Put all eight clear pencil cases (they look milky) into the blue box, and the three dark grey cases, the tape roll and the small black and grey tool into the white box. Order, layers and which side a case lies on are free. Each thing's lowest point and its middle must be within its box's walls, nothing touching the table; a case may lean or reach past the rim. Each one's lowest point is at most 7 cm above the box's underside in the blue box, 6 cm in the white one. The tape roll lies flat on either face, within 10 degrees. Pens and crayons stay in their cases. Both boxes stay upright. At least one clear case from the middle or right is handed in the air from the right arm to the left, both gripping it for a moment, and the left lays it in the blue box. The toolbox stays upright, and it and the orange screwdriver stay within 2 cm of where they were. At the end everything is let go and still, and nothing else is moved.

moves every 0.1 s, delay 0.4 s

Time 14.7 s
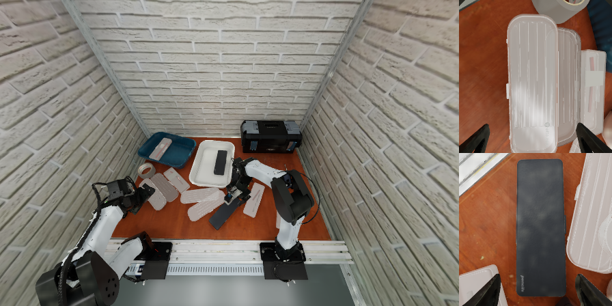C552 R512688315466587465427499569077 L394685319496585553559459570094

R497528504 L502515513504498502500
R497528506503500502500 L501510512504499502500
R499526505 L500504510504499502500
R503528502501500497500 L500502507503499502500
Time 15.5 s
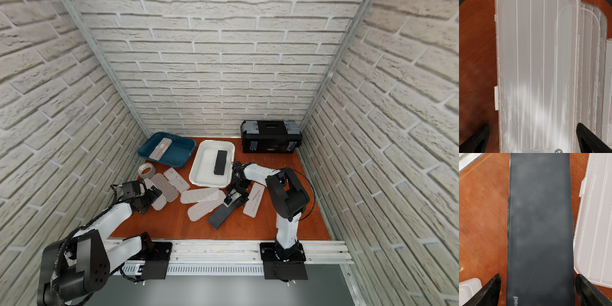C552 R511698315463585464427498569077 L398697322495587550559463571094

R501503507504500498475 L500500503501500501476
R501503507504500498490 L500500502
R501503507504500498490
R501503507504500498490
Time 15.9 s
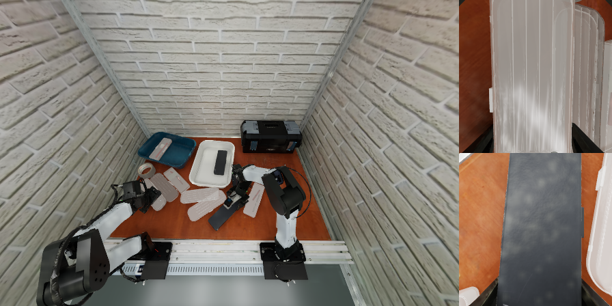C552 R511701314464585462427500569069 L398697322495586550559462571078

R501503507504500498490
R500503507504500498490
R500503507504500498490
R500503507504500498490
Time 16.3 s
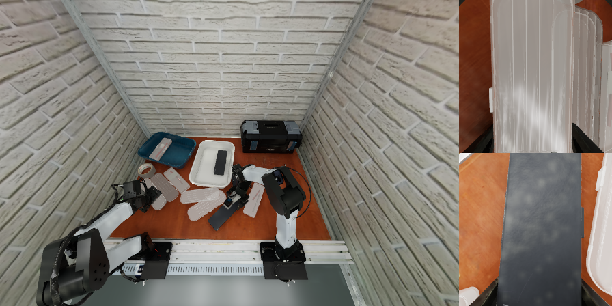C552 R511701314464585462427500569069 L398697323494586551559462571078

R501495507504500498490 L501495498
R502488507504501497490 L502489496
R500469508503506498490 L502472500499502500490
R498450508502511498490 L502456505499504501490
R493429513502522499490 L501441519500508502490
R488414515501530501490 L502435528500512504490
R481419516501538503490 L502438538500517506490
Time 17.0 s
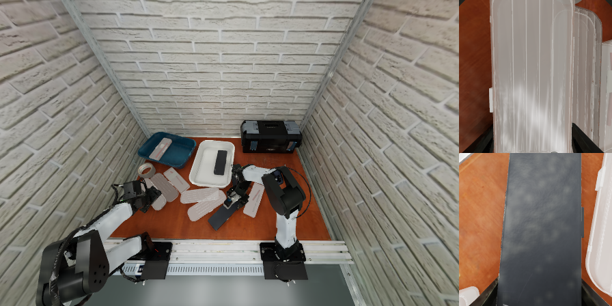C552 R511701314465586462427501569069 L398696322494586551559462571078

R476429515500543504490 L503443546501522507490
R472454510498546504490 L502457559504528511490
R468472510498548504490 L502467570507533513490
R466483514500549504490 L503481579509538515490
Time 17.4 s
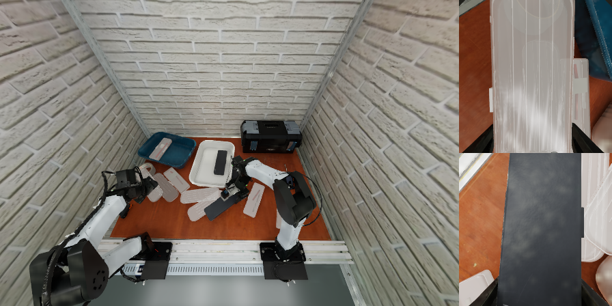C552 R509683319460588474442498581069 L397678331494584554565462566078

R466488517501551505490 L503485585511541516490
R465487524503551506490 L503485588513543516490
R466486529505552507490 L505484589513544516490
R472482538506552508490 L505484588514544516490
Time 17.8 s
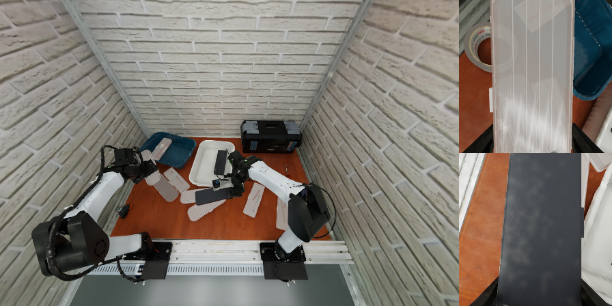C552 R501672320454588490479500598069 L396667351498583556582469548078

R478481544507551508490 L505486584513543515490
R487483551507551508490 L505496569512536513490
R491484555507551507490 L505506555511530510490
R493482555507550507490 L507526529506521506490
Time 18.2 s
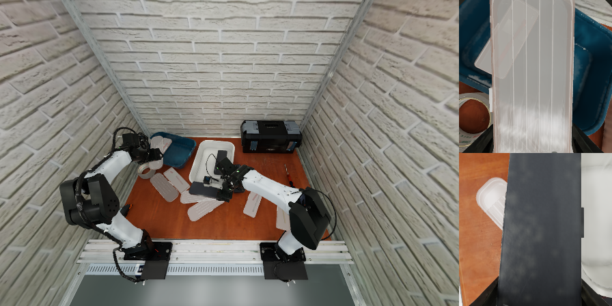C552 R492674321457590509523501597069 L394668379508580559597481512078

R494481554508549507490 L507539516504514502490
R490484552508547507490 L506541507504509500490
R487490550508545506490 L506540505504506499490
R480500550507542505490 L505529507505505498490
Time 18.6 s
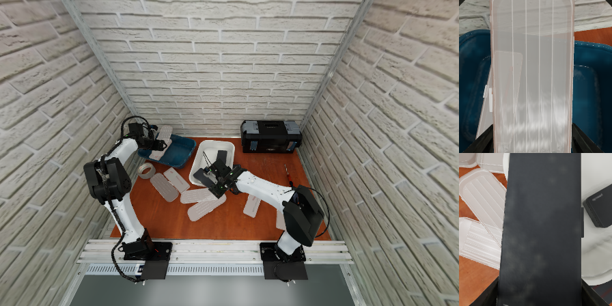C552 R490675330467590529564499577069 L394671401516576563598495481078

R475507550507540504490 L505519510506504498490
R472511550507538504490 L504507510506504498490
R470513550507536503490 L504500509506504498490
R474515545507531504490 L504498506504504498490
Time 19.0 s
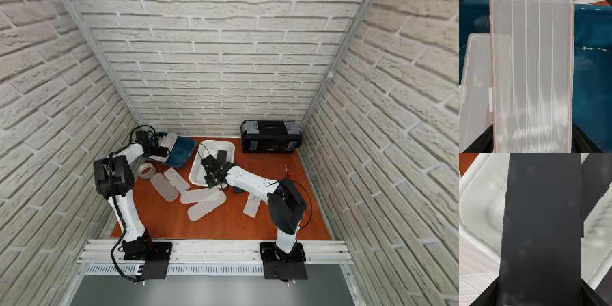C552 R486675342482589542590498544069 L394687401518578560597496475078

R477517541507527504490 L505497505503504498490
R489525528506519503490 L505497504503504498490
R495531520506512502490 L505497504503503498490
R500526512506507501490 L504497503502503498490
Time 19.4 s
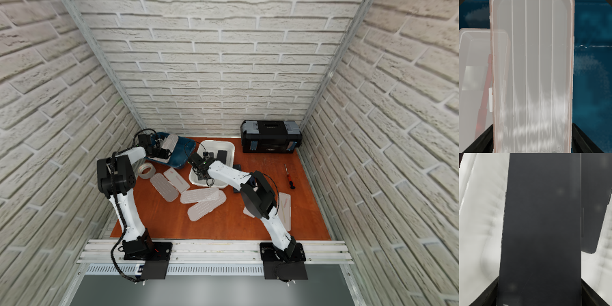C552 R474684356497588547599498511069 L394691402518577562597498475078

R498518513507504502490 L503499502501502498490
R496506514508503503490 L502500501
R498504512506502502490
R499502510505502502490 L499497501
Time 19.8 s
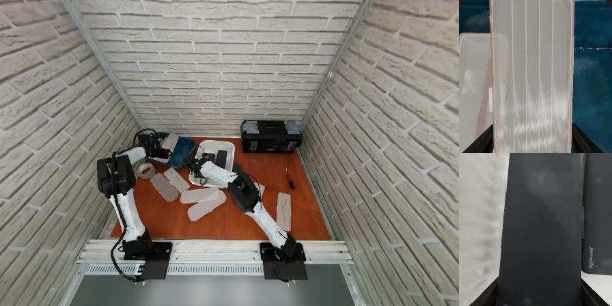C552 R470696361504588547600498495069 L395691403519575563596498473078

R500501509504502501490 L499496502
R500501508504501501490 L499496501
R501500508503501501490 L499496502
R501500507503501500490 L499496501
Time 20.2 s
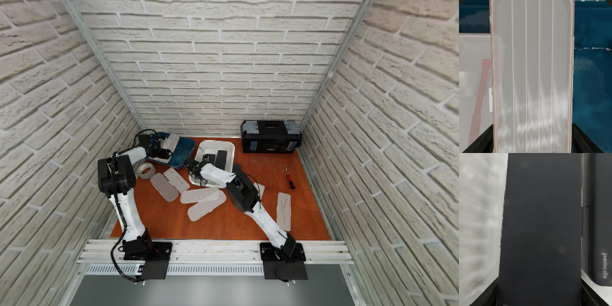C552 R469699362504587550600499493069 L396692403522575563596496472078

R501499506 L499497501
R501498505
R501498504
R500497503
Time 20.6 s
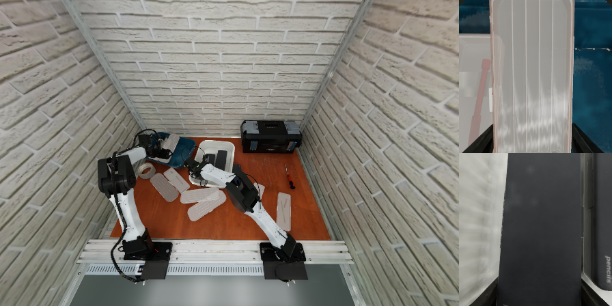C552 R469700363503586551600500493069 L396691403522575563596496471078

R500497502
R499497502
R499497502
R499497502
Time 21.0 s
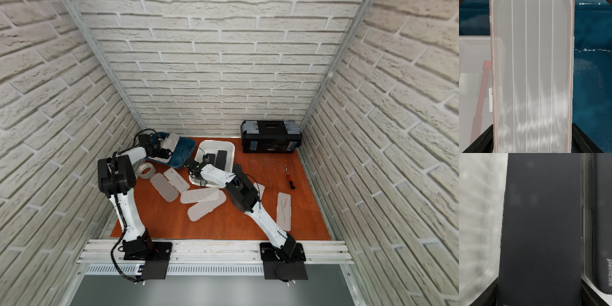C552 R469700363504585552600500493069 L396691403522575563596496471078

R499497501
R500497500
R500498500
hold
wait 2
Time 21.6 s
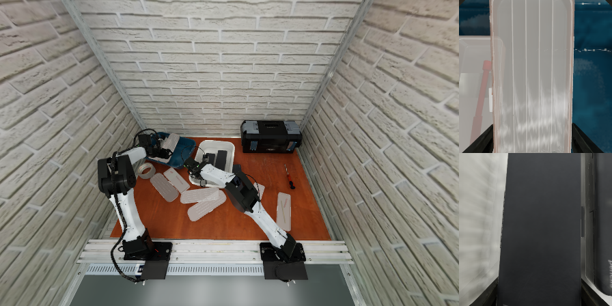C552 R469700364504585552600500493069 L396691403522575563596496471078

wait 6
R501501500500500500514 L500502499500500500514
R502502500500501500509 L500505498499500500510
R501500500500500500507 L500501499500500500508
R499498500 L500498501
R500489499 L500488500
R500481498 L500479499
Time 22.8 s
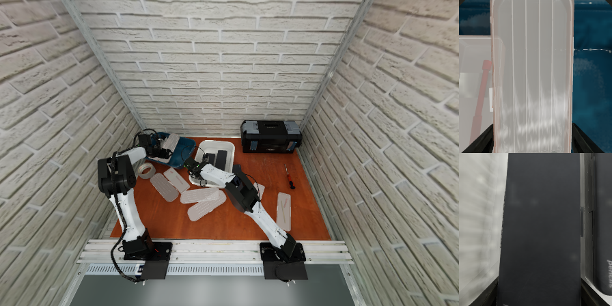C552 R469700364504585552600500493074 L396691403522575563596496471084

R501465497 L499463496500498500500
R502451497 L499448494500497500500
R509440496500499502500 L502445481499489500500
R516437492 L504451468497481500500
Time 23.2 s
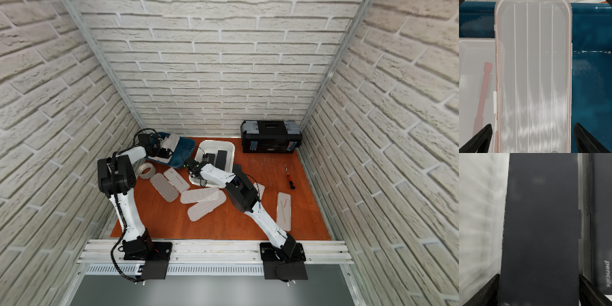C552 R469699364504585553600500493077 L396690404522574563596496471088

R533441485502497503500 L508473443494469498500
R545447481503495505500 L512494428492461497500
R560459474504493506500 L512511416490455496500
R560463475505492509500 L508513416492452497500
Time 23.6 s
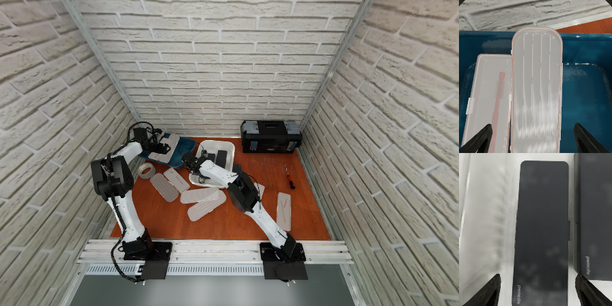C552 R469688364504585553600500493077 L395676402518573565597497476088

R559474473506491510500 L504515416494450497500
R556481473507490511500 L502518415495449498500
R552498474507490510500 L502526415494449498500
R550510475507490510500 L503533415493450499500
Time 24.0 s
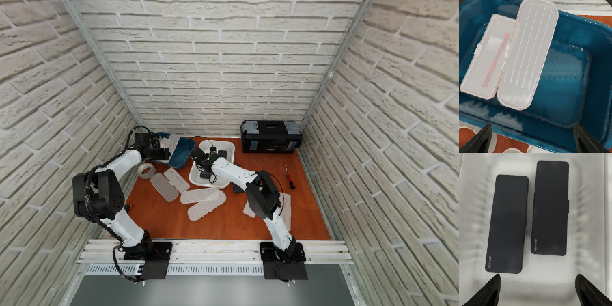C552 R491674356503584554600499496077 L403672375497580559599494513088

R537521480506491509500 L500537427492457499500
R526526484505491508500 L497538437492463500500
R507520492504492507500 L492530458494474502500
R497514496502494506500 L491523472496484503500
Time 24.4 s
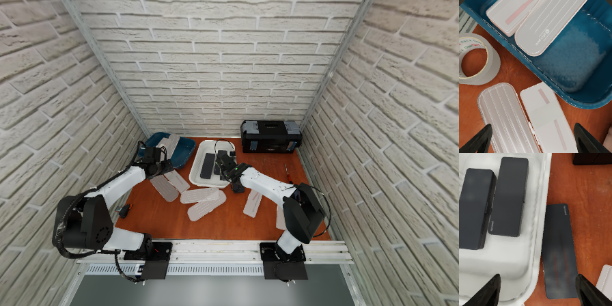C552 R512672347498582557600503500077 L408676354479583552587492548088

R490502500503495506500 L491515483497491504500
R490499500502496506500 L491512487496494504500
R493501497501497505500 L493509489497496504500
R494502496500497504500 L493509489496497504500
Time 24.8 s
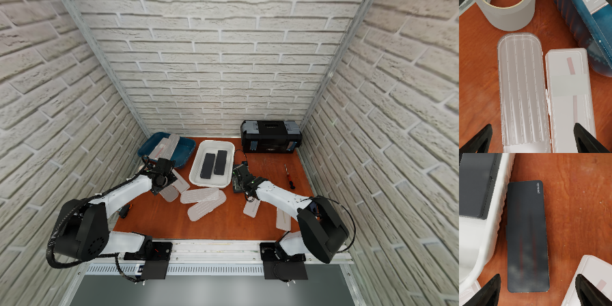C552 R525682341495582557600503503077 L411684338468587538569493572088

R495503495499497504500 L493509490496498505500
R495502495499497504500 L493509490496498505500
R496501496499498503500 L494509490496499504500
R496498498500499503500 L495507492496499503500
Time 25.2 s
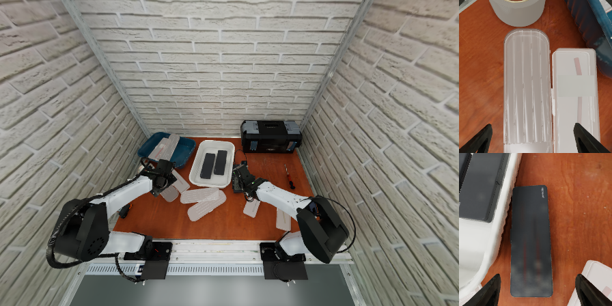C552 R524682342493580560600505505077 L410685337467587537565492576088

R497497500 L497504495
R499497500 L499501498
hold
hold
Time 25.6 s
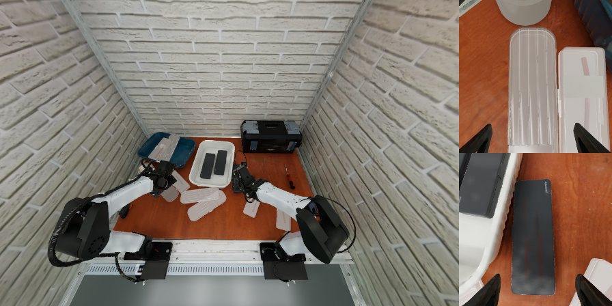C552 R523683341490581558600507507077 L409687335464586535564496577088

hold
hold
hold
hold
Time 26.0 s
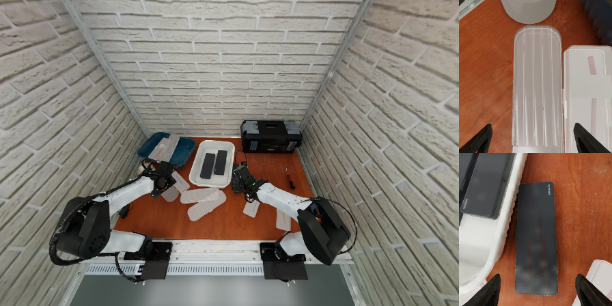C552 R522682341488580559599509508077 L408688334462586533564498577088

L501500501
L501500502
L502504503502500499500
L502507504503500499500
L502514504503500499500
L502520502
L501522501
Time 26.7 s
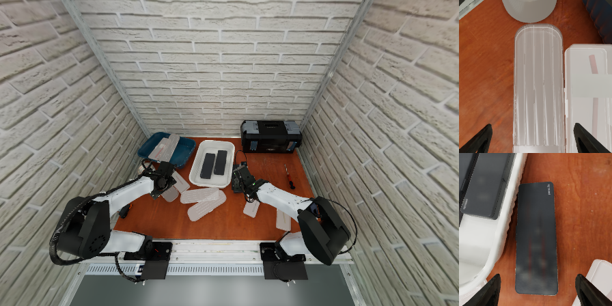C552 R522682341488580559599509507077 L408688334462587533564499577088

L502519502
R500504501501500500500 L502514504502500499504
R498507502 L503510505
R497516503 L502510505
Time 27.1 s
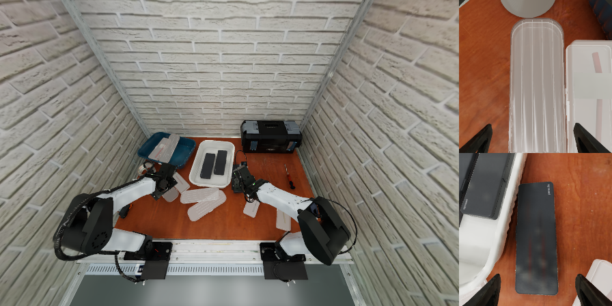C552 R522682341488580559599509507077 L409692334462586533564499577088

R495523504503500501500 L502511504
R494531504 L502513502502500499491
R494534503 L501514501502500499491
R491529505 L501510500501500500495
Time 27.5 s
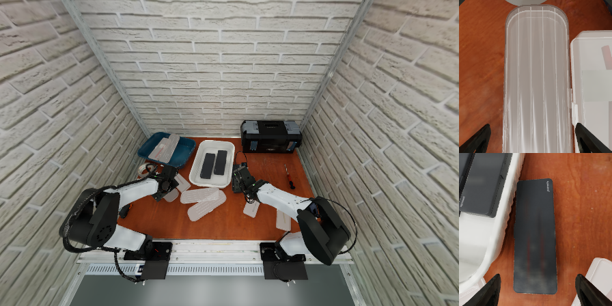C552 R523684341489580559599509507077 L409696335462587533564499577091

R491526506503500501500 L501506501
R492520505 L501503501
R496522500499499499500
R500521495497499497466 L500502500501500500470
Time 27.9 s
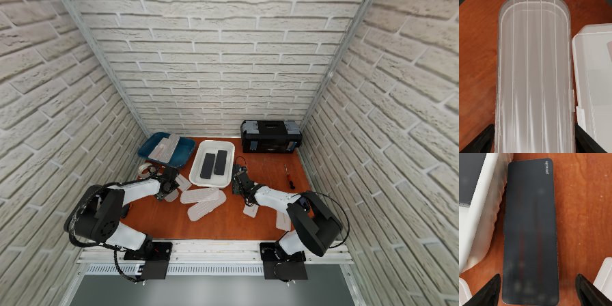C552 R523694340490581558599508507077 L409700335462587533564499577083

R501521492495499495466 L500502500501500500470
R504522489494499494482 L499502500501500500475
R504523487492498494500 L499502500501500500475
R505523487492498494500 L499502500501500500475
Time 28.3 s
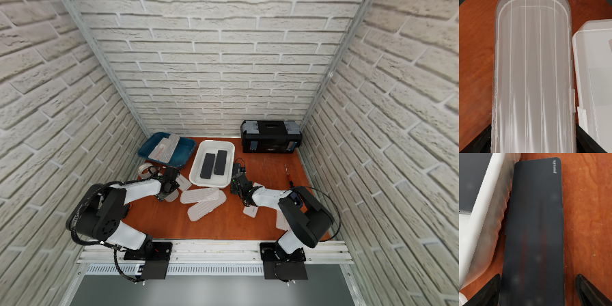C552 R520696343486576563599513506069 L410701335462587533564498577081

R505523487492498494500
R505523487492498494500 L499502499
R505523487492498494500
R505523487492498494500 L499502499
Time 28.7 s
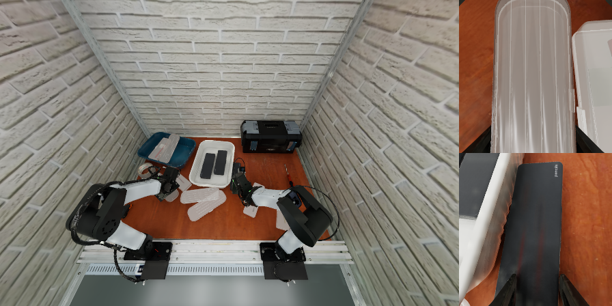C552 R520695344486575565599513506044 L410701335462586533564498577079

R505523487492498494500
R505523486492498494500
R505523486492498494500 L500502499
R505523486491498494500
R505523486491497494500 L499502499
R508523486491497494500 L499502500
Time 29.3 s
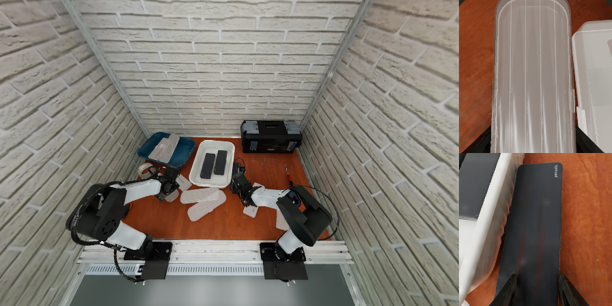C552 R519695344486575565599513506044 L410701335462586533564498577079

R511523486491497494500 L499502499
R516523486491497494500 L499502499
R520522487491496494500 L499502499
R525522487491496494500 L499502499
R528521487491497493500
R526521485491498492500 L499502499
R524521484491498492500 L499502499
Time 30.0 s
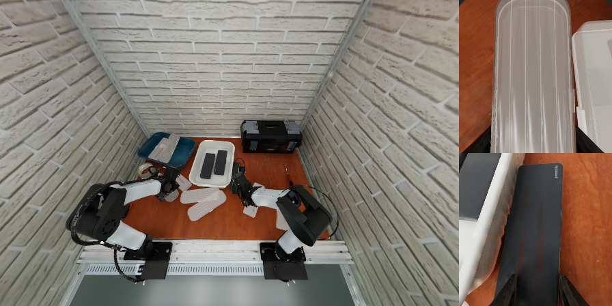C552 R519695344484574565599515507044 L410701335462586534564498577079

R523521484491498492500 L499502499
R525521484491499492500 L500502499
R524521484491499492500
R523521484491500491500 L499502499
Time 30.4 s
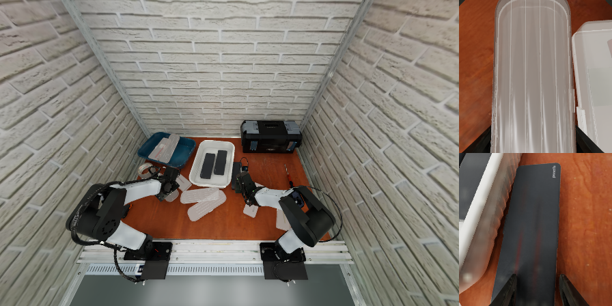C552 R523695345483574565598516508044 L410701335462586534564498577079

R523521484491500491500 L499502499
R522521484491500491500 L499502499
R521522483491500492500 L499502499
R518522483491500492500
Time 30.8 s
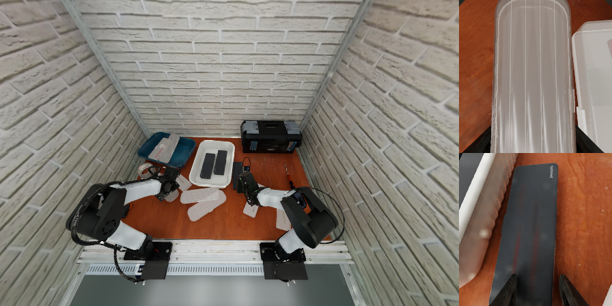C552 R525695346483574565598516508044 L410701335462586534564498577079

R517522483491500492500 L499502499
R500500500500500500500 L499502499
L499502499
R501501499 L499502499
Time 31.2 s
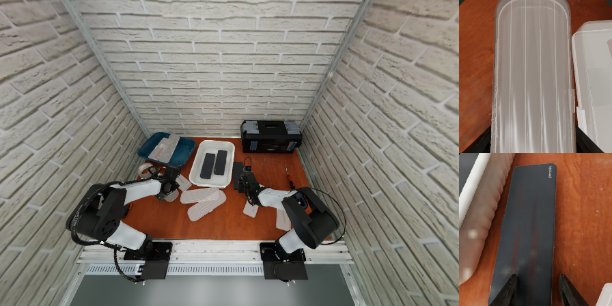C552 R527695346483574566598515508044 L410701335462586534564498577079

R502502499
R502502499 L499502499
R502502499 L500502499
R502502499
R501502499 L499502499
R501502499 L499502499
R501502499
R501502499 L499502499
R501502499
R501502499 L500502499
hold
L499502499
R501501499
hold
hold
L499502499
L499502499
L499502499
hold
L499502499
hold
L499502499
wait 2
R501495498 L499496497499501499490
R502488498499500499500 L499489495
R502473497 L498470497499506500490
R500460499499500500500 L498450501499510500490
R497450505498500500476 L498428509502520500490
R492444512497501501476 L497416515504527500490
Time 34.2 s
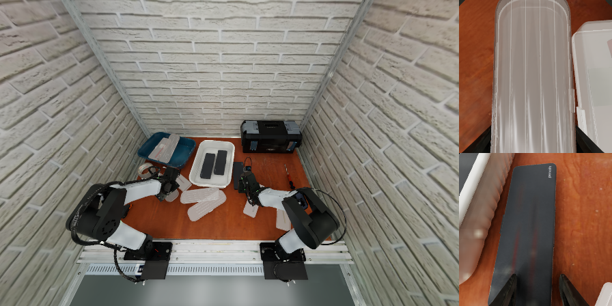C552 R527695345483574565599515508044 L410701335462586534564498577079

R489459518488502498487 L492419521505535501490
R488478518477502495500 L489426528505540502490
R485493523469503493500 L483452547504543503490
R484503523465504492500 L480471563505545504490
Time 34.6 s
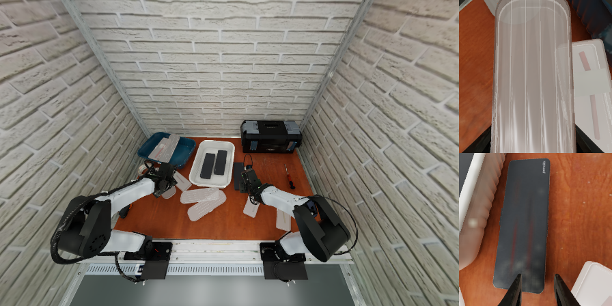C552 R529689342487581558599511507027 L410686338465585540571496570079

R484504520470503493500 L477487576506546504490
R484503518477502495500 L476491583509547503490
R489502510487501498500 L476486585513546502490
R491502507495501501500 L476481585515544502490
